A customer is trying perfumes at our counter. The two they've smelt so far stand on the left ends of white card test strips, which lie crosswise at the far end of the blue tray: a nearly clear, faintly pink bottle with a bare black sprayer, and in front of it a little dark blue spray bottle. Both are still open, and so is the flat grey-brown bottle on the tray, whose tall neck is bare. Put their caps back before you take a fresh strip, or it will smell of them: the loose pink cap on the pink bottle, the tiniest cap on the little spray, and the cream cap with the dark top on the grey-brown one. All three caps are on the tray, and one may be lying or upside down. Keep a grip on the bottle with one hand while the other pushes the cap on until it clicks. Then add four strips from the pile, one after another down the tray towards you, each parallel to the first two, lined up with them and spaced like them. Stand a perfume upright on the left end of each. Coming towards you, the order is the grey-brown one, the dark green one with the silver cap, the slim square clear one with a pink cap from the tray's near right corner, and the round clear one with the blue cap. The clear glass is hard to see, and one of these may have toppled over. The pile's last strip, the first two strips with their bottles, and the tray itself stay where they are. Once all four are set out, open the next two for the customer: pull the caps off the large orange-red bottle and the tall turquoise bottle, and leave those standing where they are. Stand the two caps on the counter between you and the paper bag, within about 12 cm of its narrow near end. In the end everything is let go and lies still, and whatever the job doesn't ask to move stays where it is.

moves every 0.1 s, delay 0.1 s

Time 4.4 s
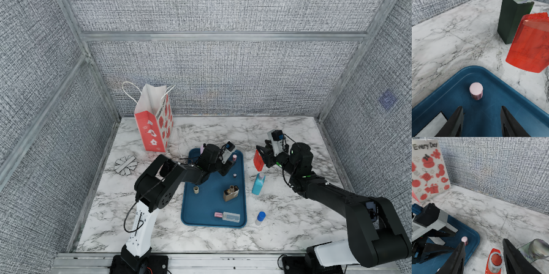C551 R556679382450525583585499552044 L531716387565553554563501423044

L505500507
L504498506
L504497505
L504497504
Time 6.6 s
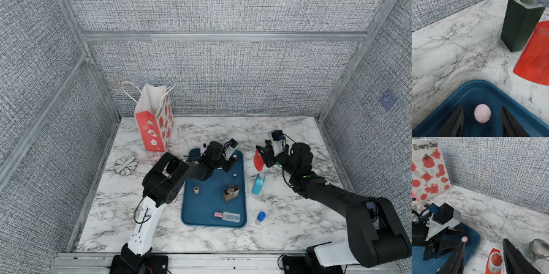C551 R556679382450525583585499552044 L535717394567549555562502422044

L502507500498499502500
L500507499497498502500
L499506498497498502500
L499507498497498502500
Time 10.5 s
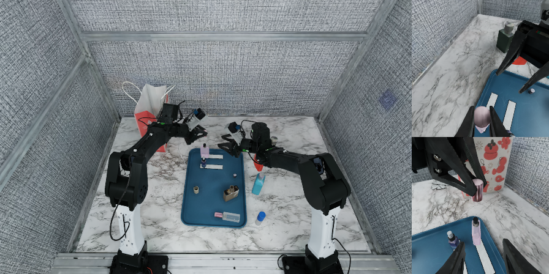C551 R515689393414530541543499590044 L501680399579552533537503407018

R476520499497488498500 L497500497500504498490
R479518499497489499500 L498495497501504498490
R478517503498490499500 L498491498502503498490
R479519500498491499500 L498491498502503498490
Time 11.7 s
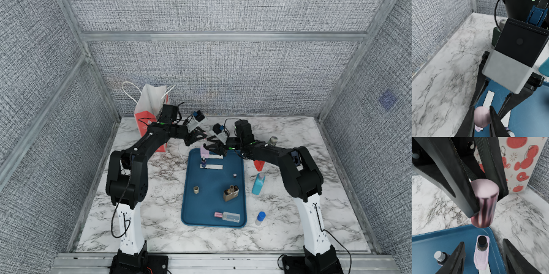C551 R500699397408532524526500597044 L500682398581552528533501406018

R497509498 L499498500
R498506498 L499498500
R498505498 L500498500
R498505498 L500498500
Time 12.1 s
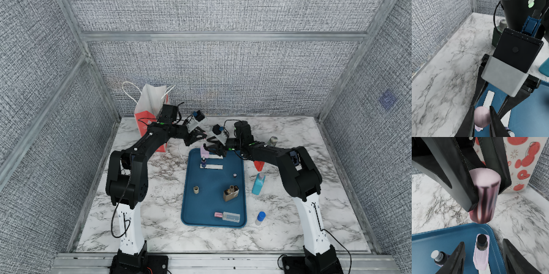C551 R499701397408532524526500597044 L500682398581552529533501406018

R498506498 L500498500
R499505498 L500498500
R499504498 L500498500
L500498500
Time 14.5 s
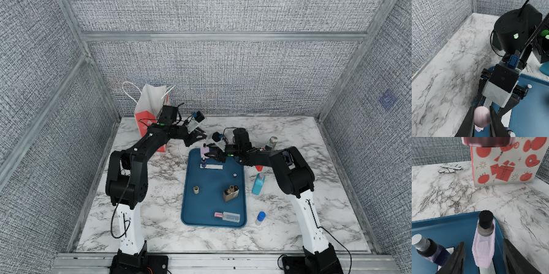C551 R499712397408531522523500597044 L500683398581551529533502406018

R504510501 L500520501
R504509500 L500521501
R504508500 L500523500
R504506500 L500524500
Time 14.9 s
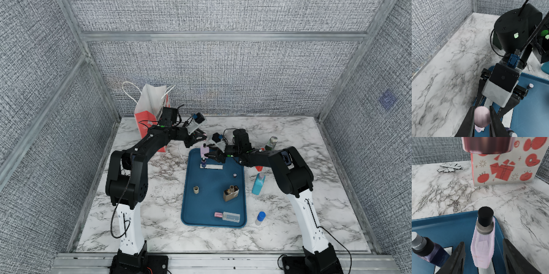C551 R499713397407531522523499597044 L500685398581551530533503406018

R504506500 L500523500
R504506500 L500520501
R504506500 L500520500
R503505500 L500520500
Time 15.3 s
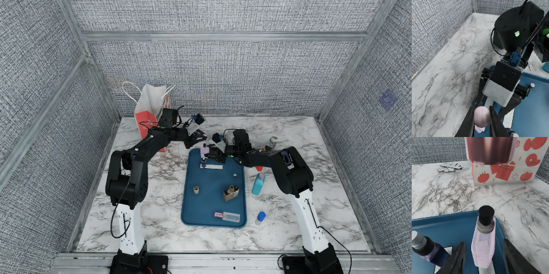C551 R499714397407531522523499597044 L500686398581550530533504406018

R502504501500501499460 L500520499497500500490
R501502501500500500460 L500520499497500500490
R501501500500500500477 L500519500497500500490
R500501500500500500478 L500514501
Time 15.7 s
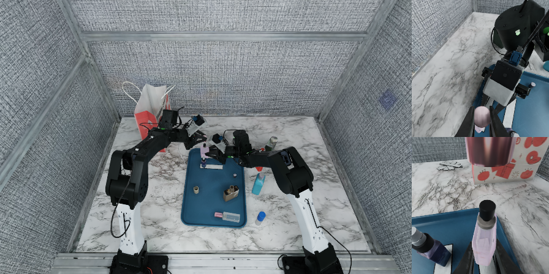C551 R499715397408531523524499597022 L500688398581551530533503406018

R500501500499500500478 L500509500
R500501500499500500478 L500503500
hold
hold
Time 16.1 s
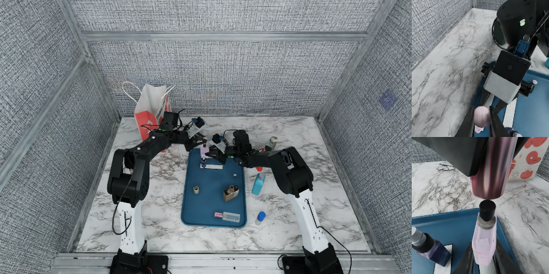C551 R499715397408531523524499597022 L500691398581551529533502406018

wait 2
L500501499
L499503499
L499507499
L499510499
L499512500
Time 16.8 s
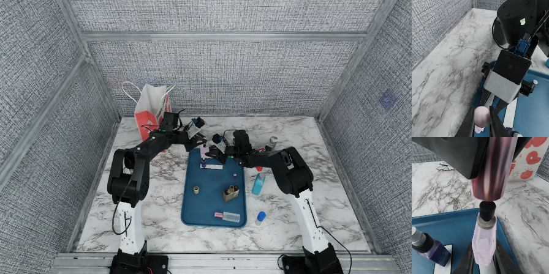C551 R499715397408531523524499597022 L500692398581551529533502406018

L499512500
L499514499
L499515499
L498514499
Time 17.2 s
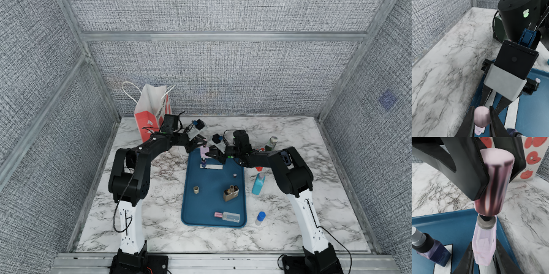C551 R499715397408531523523499597022 L500695398581551529533503406018

L498514499
L499515499
L499518499
L498520499497499502490
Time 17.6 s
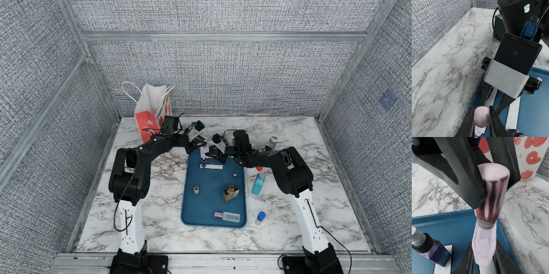C551 R499715397408531523523499597022 L500696398582549530532503405018

L498522498496499503490
L497524497495499504490
L497526497494498504490
L497525496494498504490
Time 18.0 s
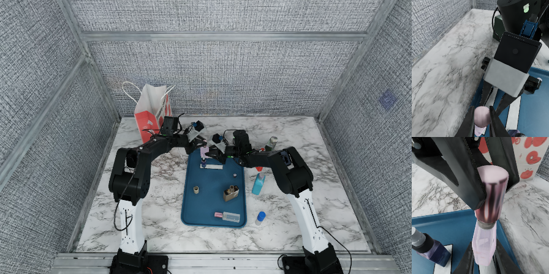C551 R499715397408531523524499597022 L500696398582549530532503405018

L497524496494498504490
L494530493492497506490
L492540489488496508490
L490549486485496510490
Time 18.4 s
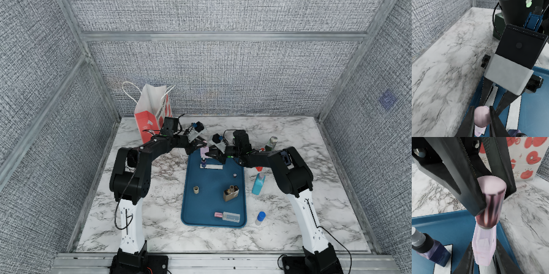C551 R499715397408531522523499597022 L500697398582549529532502405018

L488557482481495511490
L487561478479495512490
L485561475478494513490
L485560475478494512490
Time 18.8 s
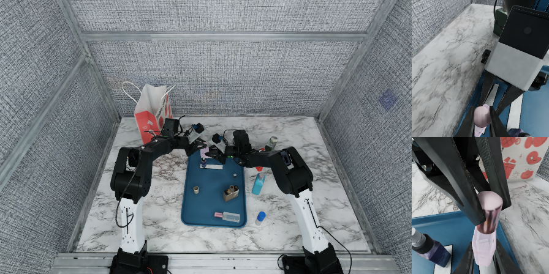C551 R499715397408531522523499597022 L500700398582550529533502405018

L485559475478495512490
L485559475478495512490
L485559475478495512490
L489544482484496509490
L493529489489497506490
L497513494495499504490
L500498499500500501490
L500498499
L499498498
L499499498
L499499498
L499499498
L499499498
L499499498
L499499498
L499499498
L499499498
L498499499
L499498499
L499498499
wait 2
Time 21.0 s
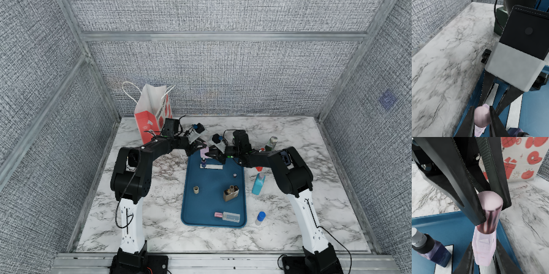C551 R499715396407531522523500597022 L500700398581551529533501406018

hold
hold
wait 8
R501500501500500500514 L500499501500500499524
R501500501500500500513 L500499501500500499524
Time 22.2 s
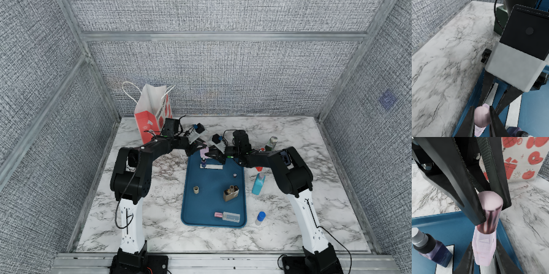C551 R499715396407531522523500597022 L500700398580552529533501406018

R501500501500501500512 L500499501500500499520
R498493501503499502500 L501497503
R495488501505498503500 L501496504503500499500
R494487501505498503500 L501496504503500499500
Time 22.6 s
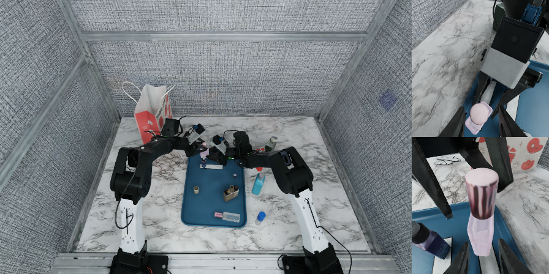C551 R500718396409535523525503597034 L500701397580553528533499406040

R498480501504498503500 L499492501502501499500
R501473500504498503500 L497487499
R505467498503498502500 L494483488499501500500
R509460497503498502500 L492480478497502500500
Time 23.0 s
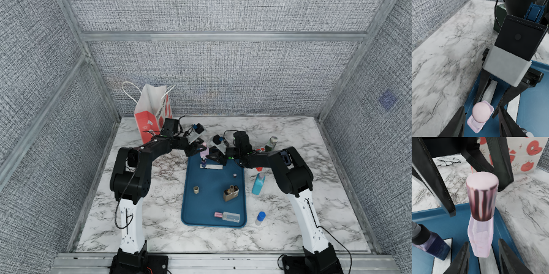C551 R500717396409534523525502597034 L499700397580553529534500406040

R512455497503498502500 L495478465498503501500
R512454498503498501500 L497483455497504502500
R510461497502498500500 L500490456497504502500
R511463497500498497500 L509496457498504502500
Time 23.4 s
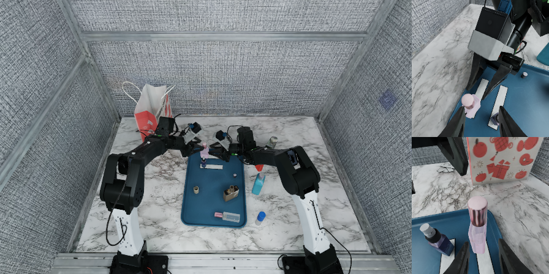C551 R503710397409533524525501597034 L496692391580553529534501406040

R513461499499498494500 L516501457498504502500
R513460501500498494500 L519505462498504502500
R516452505500498493500 L527509470499505502500
R519452505499499491500 L530514477500504501500
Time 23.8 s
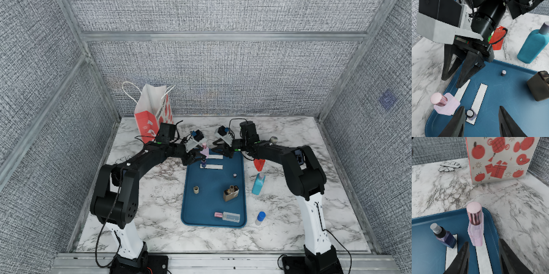C551 R507704397411539522525503597034 L500689377580554525529501404040

R521453504498500490500 L534520477499505501500
R524452500498501489500 L537523478499505501495
R525452495497501488500 L538521483500506500495
R526450494497501488500 L539523485500506500500
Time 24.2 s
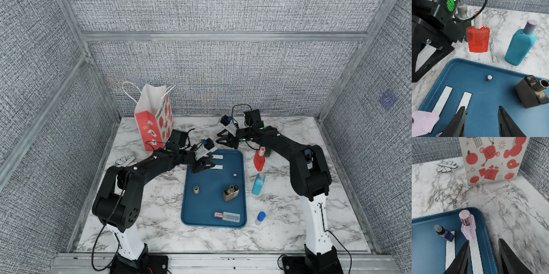C551 R513693401414547522526503596034 L510692369582555519522501403037

R521459492498501491500 L528523490499504501500
R523463484499503492500 L528531492499507501500
R525467477500505492500 L531534494500511500500
R525465476501506492500 L535534495501513499500
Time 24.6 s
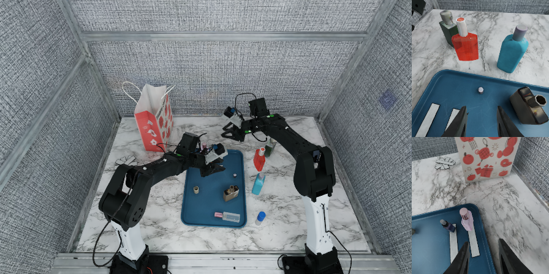C551 R519684401419555523529503596034 L520696366583553514516502401036

R526464471503507494500 L528536501500514498500
R527468466503508495500 L518535507501514497500
R525475465501508496500 L510534510500512497500
R522478466502508496500 L509532505500509498500
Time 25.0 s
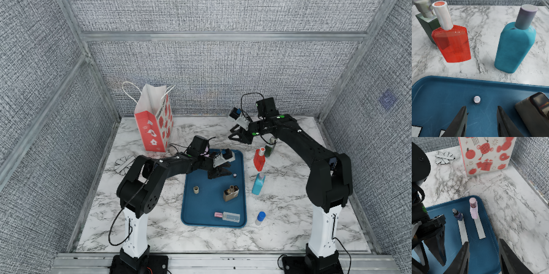C551 R526677392425560528535500594034 L527706367584553505505502400036

R520481464501508497500 L510527501499506498500
R521486459500508497500 L513523499500504498500
R514485471501506498500 L512518499500504498500
R512484472501506499500 L509514498499503499500
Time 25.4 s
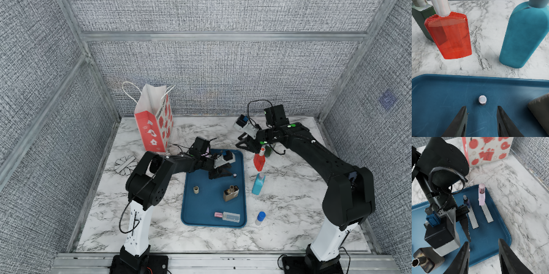C551 R533676380430564531541500591034 L528712369585553502502502400036

R512487472501506499500 L508511496499503499500
R513492467499505498500 L507510495499503499500
R510489470500504499500 L507511494498503499500
R506488477500503500500 L506511493498503500500
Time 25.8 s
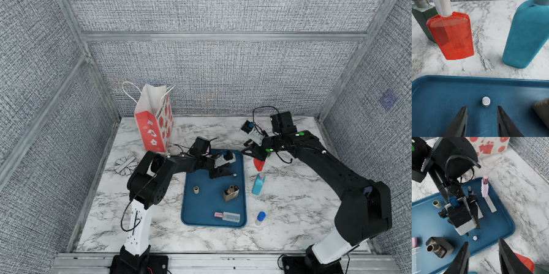C551 R537675373433566534545500589034 L529712370585552503502503400036

R506492479 L505511493498503500500
R506493481499503499500 L503506496
R505493481 L501502499
R505492482
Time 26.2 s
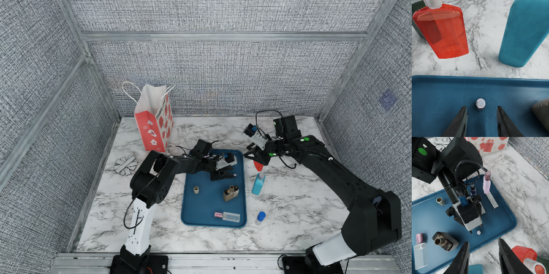C551 R539674368435567536548500588034 L531715369585552500499501400036

R504492483
R504493484
R504493484500502500500
R504493485
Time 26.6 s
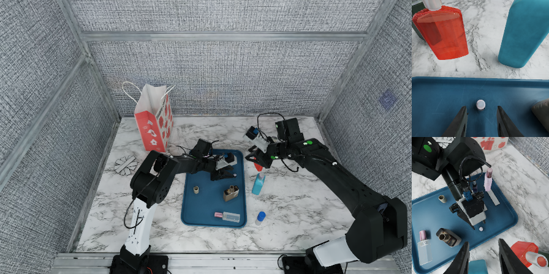C551 R540674365436567537549499587034 L531715369586552500499501400036

R502493488
R501493491
R500494492
R500494492
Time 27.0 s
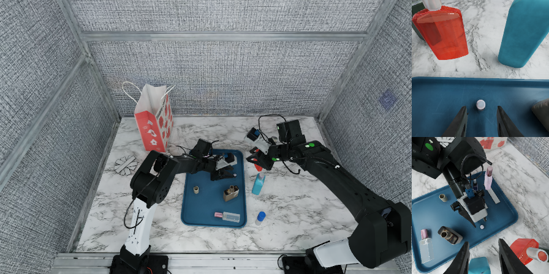C551 R541673363436567537550499587034 L531715369586552500498502400036

R500494493
R500494494
R500496496
R500499498
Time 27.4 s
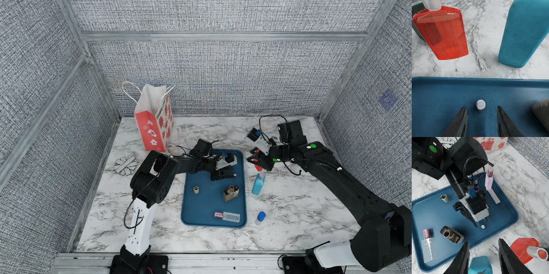C551 R541672362436567538550499587034 L531715369586552500498502400036

hold
hold
hold
hold
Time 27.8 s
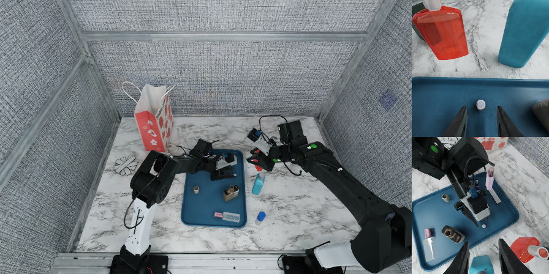C551 R541672361436567538550499586034 L531715369586552500498502400036

L503505500
L506509500
L508511501
L509510500
L508505501
L507503502
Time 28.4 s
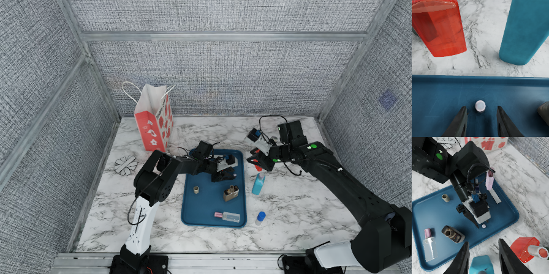C551 R541672361436567538550499586034 L532719368585552498498501400036

L507503502
L508506502
L508507501
L506505501
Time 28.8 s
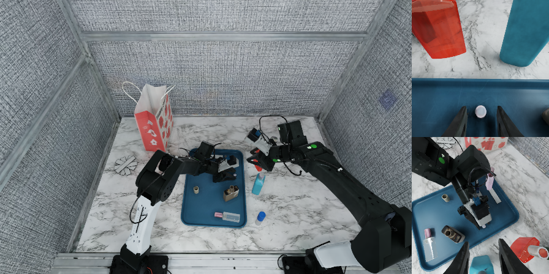C551 R541672361436567538550499586034 L534720368586551498497502400036

L503502502
L502500503
L502500503
L501500502
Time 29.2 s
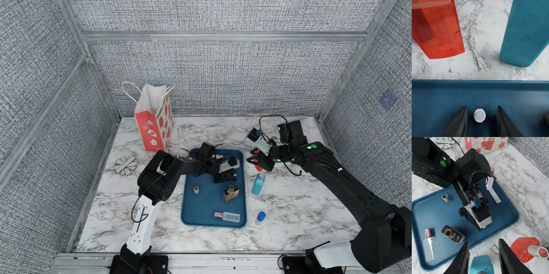C551 R541672361436567538550499586034 L534721368586551498497501400036

L501500502
L501500501500498501464
L500500500500499500464
L500500500500499500485
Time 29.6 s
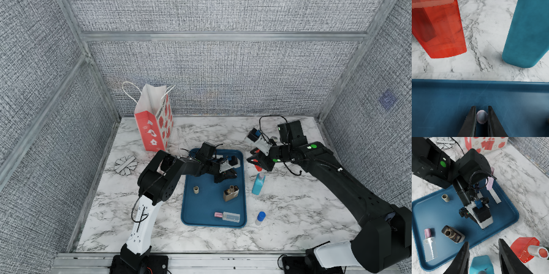C551 R541672361436567538550499586034 L535721369586552500499502400013

L500500499500500500489
L499500499500500500489
L499500498500500500489
L499500498
L499501498
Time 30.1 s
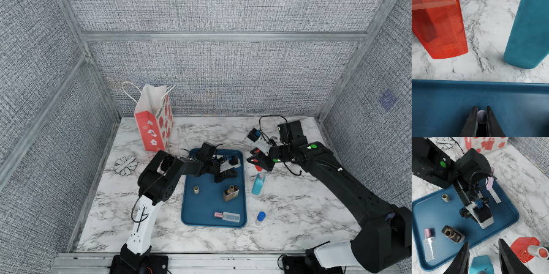C551 R541672361436567538550499586034 L535721369586552500499502400012

L499500498
hold
hold
L500488498500501499490
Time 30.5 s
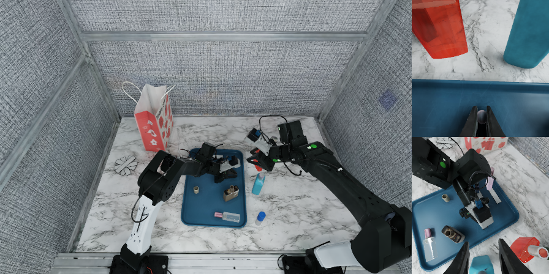C551 R541672361436567538550499586034 L535721369586552501499502400012

L500477498
L496463499
L492450501500500498490
L493455503
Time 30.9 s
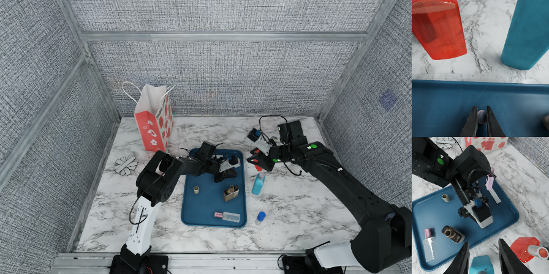C551 R541672361436567538550499586034 L534718368585552500499501400012

R494503504501497501500 L487456505
R489505508501495502500 L479458508500499499490
R485506510502493503500 L475457509
R478503513505490505500 L471452511501498498490
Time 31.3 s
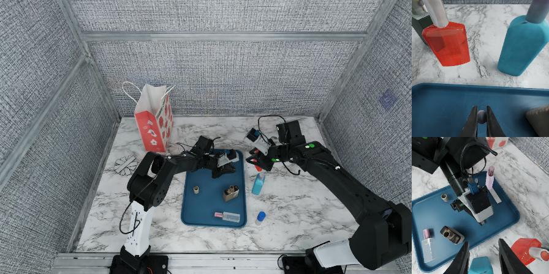C551 R540674362436568536549500587034 L531708369585553501501500400012

R473497515508487507500 L470452511502499497490
R469494518510486508500 L466456510502499497490
R476491514508489507500 L476467507502500497490
R474495513508488507500 L474469507501500497490
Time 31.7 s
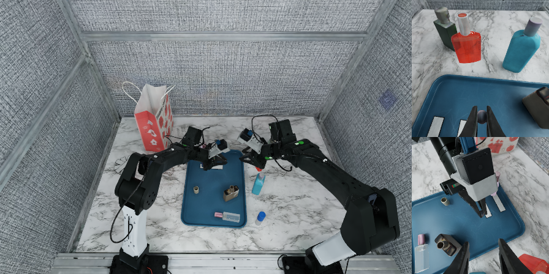C551 R534678367430564532541500591034 L521698374585553506507501400012

R471500514507486508500 L472468508501499497490
R466507517506483508500 L465464511502498497490
R473506512505486507500 L471465510503499496490
R471506512505486507500 L472467510503499497490
